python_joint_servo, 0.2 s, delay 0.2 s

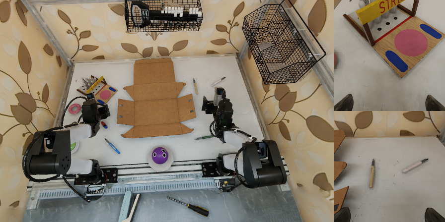R joints 4 67 14 34 4 2, 342 -294 115, 94 0 -33, -1 -100 -2, 84. L joints -2 82 24 21 -13 -7, 351 332 52, 77 21 -60, 22 -97 -5, 85. Camera -141 -33 889, 48 -2 -88, -6 -100 -1
right.servo_j([0.065, 1.176, 0.242, 0.602, 0.067, 0.043])
right.gripper.move(0.084)
left.servo_j([-0.033, 1.428, 0.411, 0.358, -0.234, -0.123])
left.gripper.move(0.085)

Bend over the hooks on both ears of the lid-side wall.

right.servo_j([0.149, 1.387, 0.684, 0.085, 0.088, 0.107])
right.gripper.move(0.055)
left.servo_j([-0.100, 1.527, 0.798, -0.076, -0.167, -0.158])
left.gripper.move(0.056)
